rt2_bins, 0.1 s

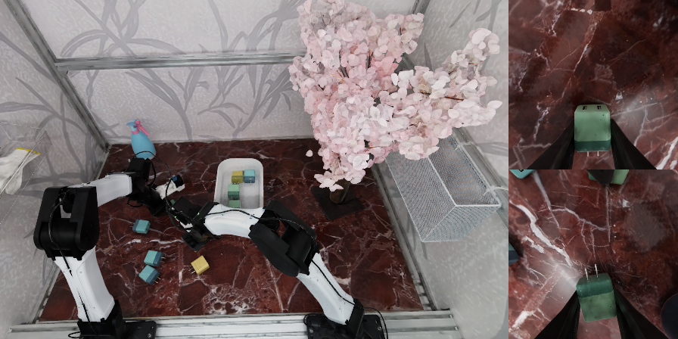R 281 118 22, 24 28 -93, 75 -66 0, 46. L 404 237 21, 21 -31 -93, -81 -58 1, 42. Camera -122 -76 873, 63 0 -78, -3 -100 -2

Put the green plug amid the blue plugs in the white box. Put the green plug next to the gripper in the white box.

0 129 129 129 129 127 128 255 128 128 127 128 128 129 255
